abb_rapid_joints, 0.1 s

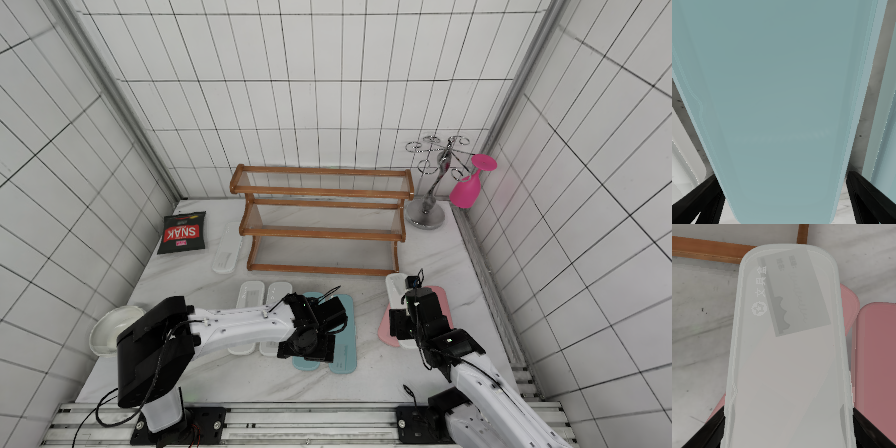R joints 20 50 24 -28 9 12, 235 -252 67, 61 4 -79, 6 -100 0, 72. L joints -62 108 69 -51 1 -57, 154 13 13, -1 0 -100, -9 -100 0, 91. Camera -56 -59 791, 65 0 -76, -1 -100 0
T_ROB_R: MoveAbsJ [19.6,49.9,24.3,-27.8,8.7,12.2], vmax, fine, tool0;
T_ROB_R: g_MoveTo 72.2;
T_ROB_L: MoveAbsJ [-62.2,107.8,68.9,-51.3,0.5,-56.8], vmax, fine, tool0;
T_ROB_L: g_MoveTo 91.5;

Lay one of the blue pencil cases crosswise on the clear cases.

T_ROB_R: g_MoveTo 31.1;
T_ROB_L: MoveAbsJ [-62.1,108.7,68.1,-49.7,0.5,-57.1], vmax, fine, tool0;
T_ROB_L: g_MoveTo 52.2;
